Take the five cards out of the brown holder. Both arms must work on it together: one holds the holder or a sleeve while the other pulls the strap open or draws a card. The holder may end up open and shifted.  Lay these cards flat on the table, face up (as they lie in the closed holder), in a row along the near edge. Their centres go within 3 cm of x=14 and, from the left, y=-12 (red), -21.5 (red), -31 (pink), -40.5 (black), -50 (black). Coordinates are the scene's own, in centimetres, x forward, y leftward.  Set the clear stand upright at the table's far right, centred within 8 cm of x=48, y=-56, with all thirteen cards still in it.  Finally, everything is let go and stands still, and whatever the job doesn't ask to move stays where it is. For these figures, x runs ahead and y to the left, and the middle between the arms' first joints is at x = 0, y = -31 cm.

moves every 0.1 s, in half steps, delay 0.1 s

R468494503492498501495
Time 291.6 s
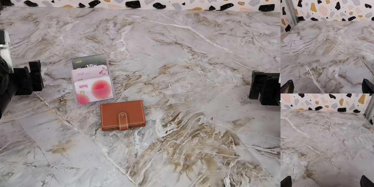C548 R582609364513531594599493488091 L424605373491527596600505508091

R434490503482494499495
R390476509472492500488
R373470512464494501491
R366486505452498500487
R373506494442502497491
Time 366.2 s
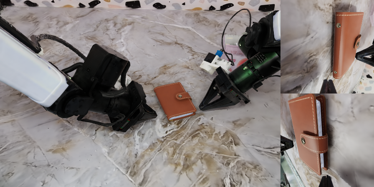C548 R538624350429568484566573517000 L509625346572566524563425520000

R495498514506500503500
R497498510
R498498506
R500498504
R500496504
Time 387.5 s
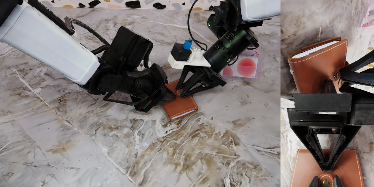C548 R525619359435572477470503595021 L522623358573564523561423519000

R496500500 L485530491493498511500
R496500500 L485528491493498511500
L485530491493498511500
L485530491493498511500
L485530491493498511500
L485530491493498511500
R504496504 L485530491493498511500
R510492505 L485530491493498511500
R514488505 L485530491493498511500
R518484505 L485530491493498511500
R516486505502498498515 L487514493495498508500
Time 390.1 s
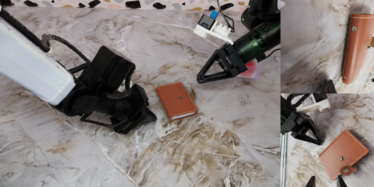C548 R535606357422560483530559575027 L509629346567570522566429523000

R539558487433558465495 L522466502507502487500
R537558485433556465500 L522466502507502487500
R535558487441548467500 L522466504507502487500
R533556491449542470500 L519468507507502487500
R531572487466526473488 L517468509507502489500
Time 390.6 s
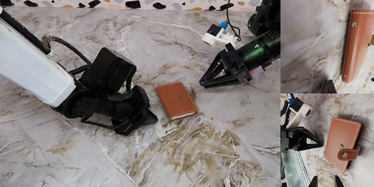C548 R537608355421560487553578533022 L510629345568570522566429523000

R529586484478514474488 L515468511507502489500
R525598484488504475484 L515468511507502489500
R519604488494500476490 L515470511507502489500
R519592492496498476500 L515470511507502489500
R522580494494498476500 L513472513507500491500
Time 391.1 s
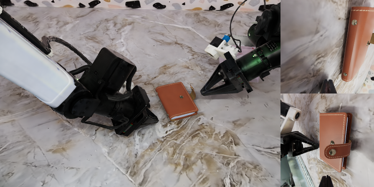C548 R538614354421560489557580520000 L510628344569570521566428523000

R524570494494496476500 L513474513507500491500
R523566490492496477500 L511480513507500493500
R523566486490496477500 L509486511506500496500
R523566486490496477500 L505490510
R523560486490496477500 L505492508
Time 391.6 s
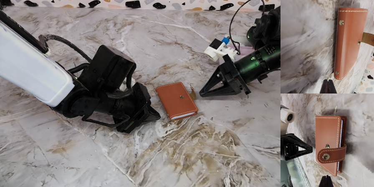C548 R537617355421560490557579519000 L511626345571567522564426521000

R523548488494496476500 L504494506
R521532492500496480500 L504494506
R518524495501496482500 L502496504
R514516497501496486500
R510510499501498490500
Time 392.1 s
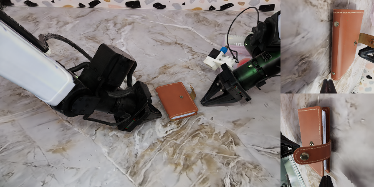C548 R539623353425565487562576517000 L512625346571566523563425521000

R506506500502498494500
hold
hold
hold
R498496500
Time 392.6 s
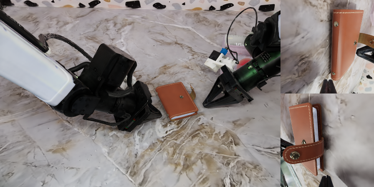C548 R541624353428568486565573518000 L512625346571566523563425520000

R498496500
R498496500
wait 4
R492506503500498502500 L510504501500496500500
R484514503500496502500 L522506502500494500500
R478516502 L522506500500494500500
R474516502 L514510501498494500500
R476510502 L502520500494494502500
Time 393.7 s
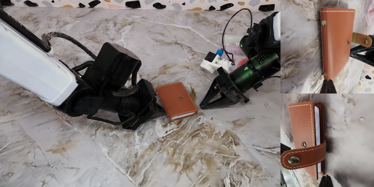C548 R538625352428568485565573521000 L515623346572565526562424518000

R476508498 L498524500492494503500
R475506494 L498524498492496503500
R473504492496504502500 L498524496492496503500
R482500497 L498520496494498502500
R488498497 L500510498
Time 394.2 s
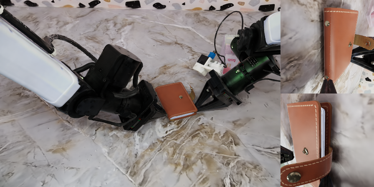C548 R534627351428568484565573521000 L514625346571566526562425521000

R492492497 L500504498
R492486499
R494478498
R496472500
R500464502
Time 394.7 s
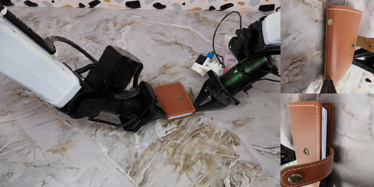C548 R533626351428568483565573521000 L514625346571566526562425522000

R502460504
R500466506
R501472508
R501478508
R501480508
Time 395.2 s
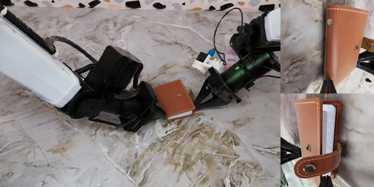C548 R533623350428568483565574520000 L514625346571566526562425522000

R499480510
R499480510
R499482510
R499488508
R498494504
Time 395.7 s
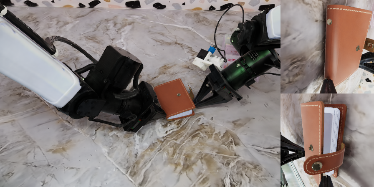C548 R533621351428568484565573521000 L514625346571566526562425522000

hold
hold
hold
R496504498498506502500
R492510499498512500500
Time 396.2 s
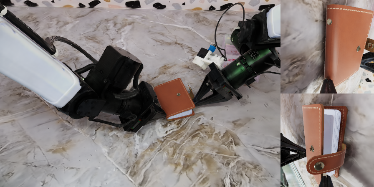C548 R533621351428568484565574520000 L514625346571566526562425522000

R484510495500510500500
R475510492500508500500
R471510492
R471514490
R481520491500502498500
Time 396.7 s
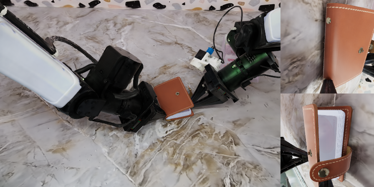C548 R530621350427567487566574516000 L514625346571566526562425522000

R491526493500500496500
R496524494 L464496499500504500500
R500522494 L430490500500510500500
R495516490502500494517 L383478493500510500500
R489508489501500492517 L357456496502508498500
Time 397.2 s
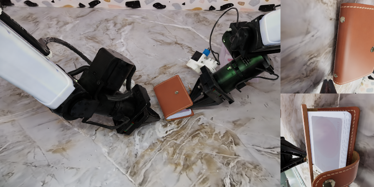C548 R528622350427567487566574515002 L508627345571567523563426522000

R485502487501500490529 L370452484504508498500
R483498489505500488517 L392464477502510500500
R485500491507500483523 L437488471496512502500
R487506491506502479515 L466502473494510502500
R489510493506502473520 L486508477494508502500
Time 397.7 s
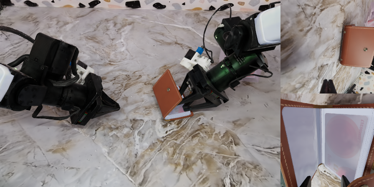C548 R523619348429569487567572516043 L487619346572565525562424519000

R490512495508502469513 L491504483494504502500
R490514497509502465520 L491500489
R490512501513504463513 L491498493
R490514505515504457515 L494496495
R494518504516506453509 L496498498
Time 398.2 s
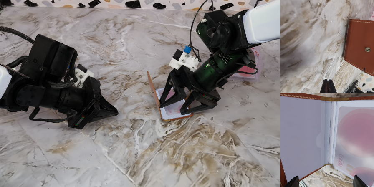C548 R518618345440579487576561520073 L486620344572566521563425519000

R495522508520506446512
R499526510521506442507
R505530512523506436506
R509536515523506434500
R516544519524508428500
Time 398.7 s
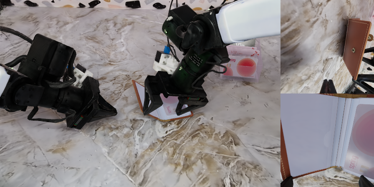C548 R512618343464593495589536527088 L486619343572566521563425519000

R522552518524508424500
R528550518524508426500
R532544519525508432500
R536532521522508450500
R536522521517508464500
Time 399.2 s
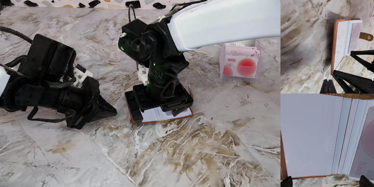C548 R509624342498600504595501531088 L486619343572566521563425519000

R536500517511506485500
R530480518506506502500
R530466520503504514496
R530456518502504522500
R531468516501500532473
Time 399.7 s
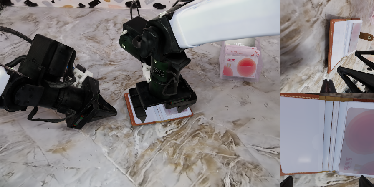C548 R512620344498600506596500526086 L486619343572566521563425519000

R531488514499498540475
R536502517500498548461
R530504528503498556474
R523502532507496556465
R515502533509494555477
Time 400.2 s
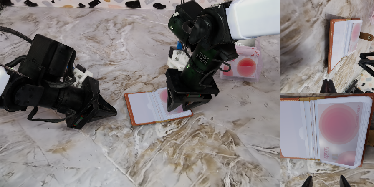C548 R522617345471596501594528519030 L486619343572566521563425519000

R517516531511492539475
R525532530512490523486
R516528523513490511500
R507524517510490505500
R503526510508492501500
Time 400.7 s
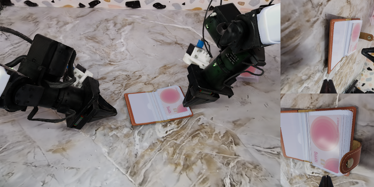C548 R527618349452588503586547519000 L486619343572566521563425519000

R509528509506494498500
R515530509504496498500
R517532509
R515530507
R510530505
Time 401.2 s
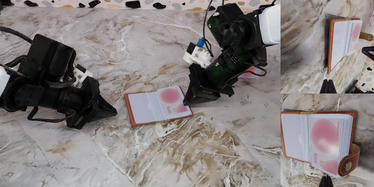C548 R527618350450587504585548522000 L486619343572566521563425519000

R508528503
R508528503
R508528503
R508528503
R508524503
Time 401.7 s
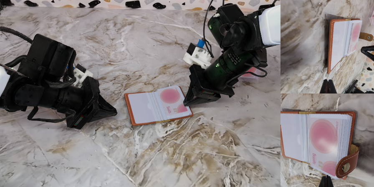C548 R528620350450587503585548522000 L486619343572566521563425519000

R506514505
R504506506
R504502506
R504502502
R504502500
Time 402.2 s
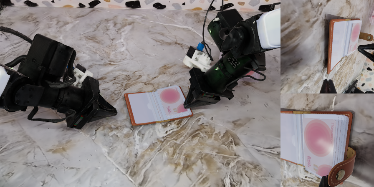C548 R528622350450587504585548524000 L486619343572566521563425519000

hold
hold
hold
hold
hold
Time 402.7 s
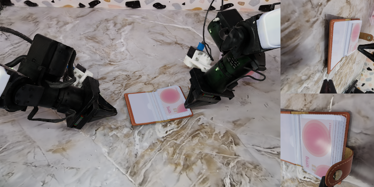C548 R529622350451587504585547524000 L486619343572566521563425519000

R498502498 L504496500512512503514
R496502496 L510494499522522504509
R498502496 L518488499539538509516
R498502498 L526482500551550512508
R496506500498500498500 L532476501561560515517
R496512500496500498500 L538472503568564517512
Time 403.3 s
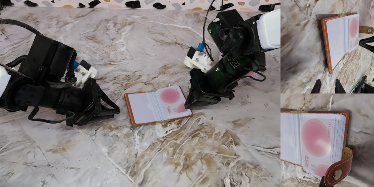C548 R529622350451587504585547523000 L487619343572566521568426498021

R496518498494500497500 L536472501570566516519
R496520500494500498500 L532476499570566518513
R494516498494500498500 L530478500570566520519
R492516497494498498500 L532476501570568520512
R487516493494496497500 L534476499570568520518
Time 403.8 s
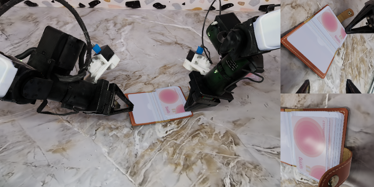C548 R529624350451587502585547522000 L492615344574565519563443446050

R485518493494496497500 L532478499570568520513
R479518492496494494500 L532480497570566520519
R475518490498492494500 L530480498570566520513
R481518491498494494500 L528480498566564521516
R492518495498496494500 L526480498564560519510
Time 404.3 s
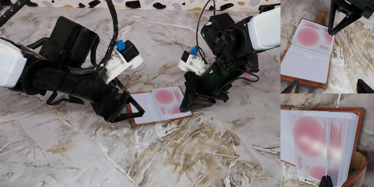C548 R525624349451587500584548525000 L498611344574566516539478410079

R498518496496500494500 L520484498551550516510
R500518496496500494500 L514490499541540513505
R500518496496500494500 L506494505527524510500
R500518496496500494500 L501494512517514507500
R500518496496500494500 L503490512510508505500
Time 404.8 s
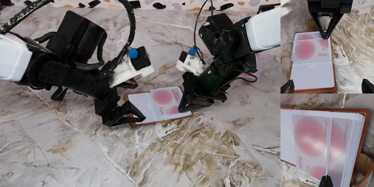C548 R525624349451587499584548526000 L500610344573567515516504401090

R500518496496500494500 L505488510508506503500
R500518496496500494500 L507488507506504502500
R500518496496500494500 L504490506
R500518496496500494500 L504490504
R500518496496500494500 L504490504
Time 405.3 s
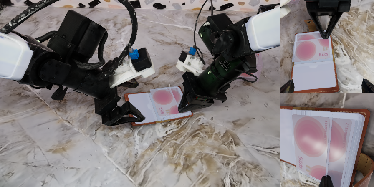C548 R525624349451587499584548526000 L500610344572568515514507401090

R500518496496500494500 L504490504
R500518496496500494500 L504492504
R500518496496500494500 L502496500
R500518496496500494500
R500518496496500494500
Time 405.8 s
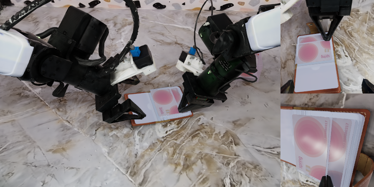C548 R525624349451587499584548526000 L501609345572568515513508401090

R500518496496500494500
R500518496496500494500
R500518496496500494500 L516522521496494504500
R500518496496500494500 L531544540491486509500
R500518496496500494500 L543560555489480511500
R500518496496500494500 L545558557489478509500
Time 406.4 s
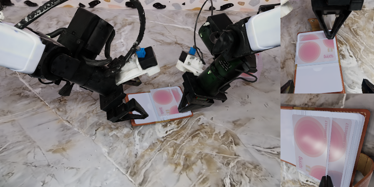C548 R525624349451587499584548526000 L503614348568571515515506401090

R500518496496500494500 L542544545492484505500
R500518496496500494500 L537534535494490502500
R500518496496500494500 L526518520498494498500
R500518496496500494500 L517506509
R500518496496500494500 L508498503
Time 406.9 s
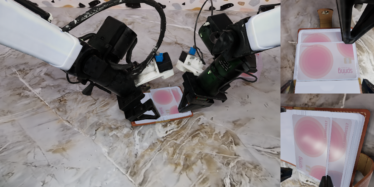C548 R525624349451587499584548526000 L508624355563576515521501402090

R500518496496500494500 L508496503
R500518496496500494500 L508496503
R500518496496500494500 L508496501
R500518496496500494500 L506498502
R500518496496500494500
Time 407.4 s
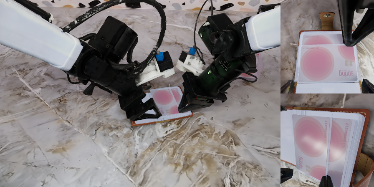C548 R525624349451587499584548526000 L509623355564575516522502402090

R500518496496500494500
R500518496496500494500
R500518496496500494500 L498504498
R500518496496500494500 L498504496
R500518496496500494500 L498504496
R500518496496500494500 L498504496
R500518496496500494500 L498504498
R500518496496500494500 L498504498
R500518496496500494500 L498510498498500502500
R500518496496500494500 L498516498496500504500
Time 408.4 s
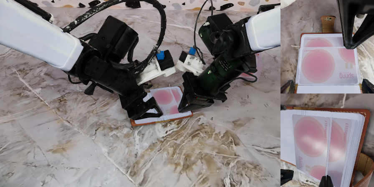C548 R525624349451587499584548526000 L510623356564575516523502403090

R500518496496500494500 L498520498
R500518496496500494500 L498520500496500504500
R500518496496500494500 L500510500
R500518496496500494500
R500518496496500494500 L506496503
